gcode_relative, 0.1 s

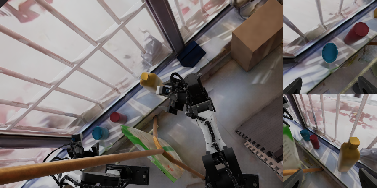R 343 40 294, 13 91 -40, 99 -15 -1, 93. L 123 409 196, 60 4 -80, 8 -100 1, 94. Camera 154 -202 1429, 16 28 -95, 4 -96 -28

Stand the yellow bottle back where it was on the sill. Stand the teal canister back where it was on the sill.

M2
